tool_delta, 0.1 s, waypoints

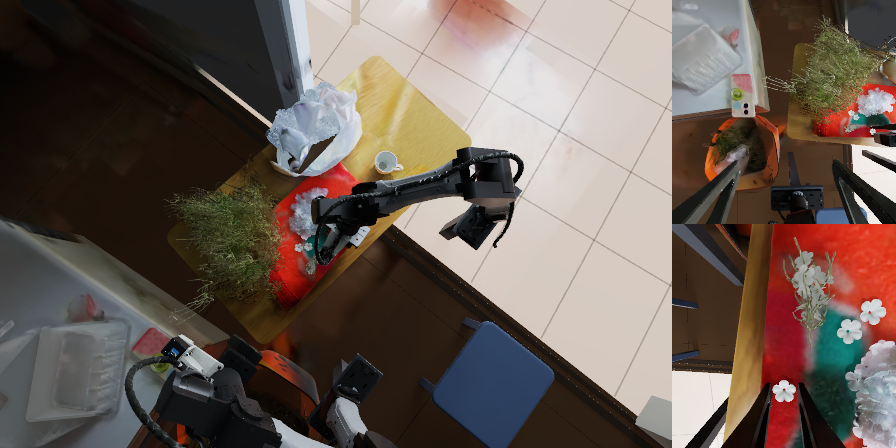R 8 1063 130, -21 93 -31, -81 1 58, 29. L -218 788 -126, -36 89 29, 64 1 77, 93. Camera 1089, 0 99 16, 100 0 0

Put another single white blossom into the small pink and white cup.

R496498502500498501489 L500500500
